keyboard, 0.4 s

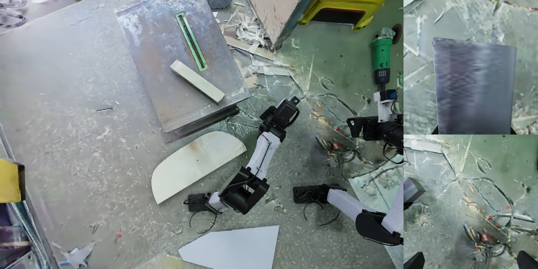R 534 774 122, -2 89 45, 100 -1 8, 95. L 318 1002 178, 34 86 38, 72 2 -69, 43. Camera 1072, 0 100 10, 100 0 0

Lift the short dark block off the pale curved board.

L> d38 f9 w27 e5 j1 x43
